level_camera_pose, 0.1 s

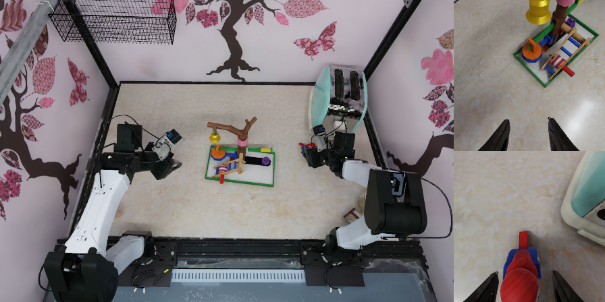R 330 874 489, -24 73 64, 94 1 34, 57. L -165 738 380, 51 75 43, 64 0 -77, 41. Camera 918, 0 87 49, 100 0 0
R583719372476573564594501534057 L459684345551575543564500423041

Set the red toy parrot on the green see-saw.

R581719376477572566594500533058
